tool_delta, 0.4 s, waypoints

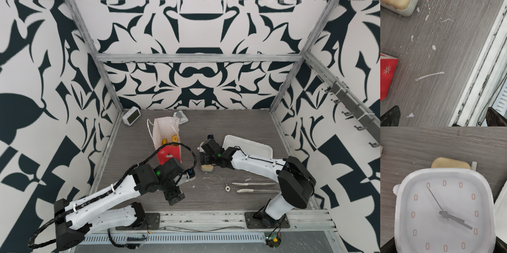R 116 794 437, -13 82 56, 98 1 21, 90. L -46 723 235, 37 91 15, 39 -1 -92, 91. Camera 882, 1 78 63, 100 -1 0

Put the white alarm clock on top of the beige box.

R490498510498498498460 L500500501500500500501
